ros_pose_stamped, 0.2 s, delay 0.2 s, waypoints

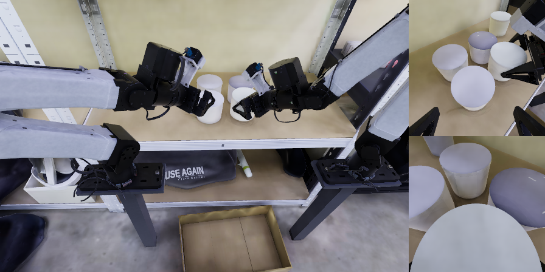R 251 -42 534, 63 53 -57, 64 -77 0, 89. L 199 113 604, 65 -58 -50, -66 -75 1, 94. Camera -314 133 970, 69 -6 -72, -5 -100 3
right_pose: {position: {x: 0.2513, y: -0.0425, z: 0.5337}, orientation: {x: -0.834, y: -0.302, z: -0.433, w: 0.160}}
right_gripper: {position: 0.0886}
left_pose: {position: {x: 0.1990, y: 0.1131, z: 0.6038}, orientation: {x: 0.809, y: -0.306, z: 0.468, w: 0.182}}
left_gripper: {position: 0.0936}

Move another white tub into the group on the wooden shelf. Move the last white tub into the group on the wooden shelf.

right_pose: {position: {x: 0.2467, y: -0.0483, z: 0.5204}, orientation: {x: -0.837, y: -0.316, z: -0.419, w: 0.154}}
right_gripper: {position: 0.0720}
left_pose: {position: {x: 0.2187, y: 0.1558, z: 0.5771}, orientation: {x: 0.849, y: -0.257, z: 0.442, w: 0.132}}
left_gripper: {position: 0.0946}
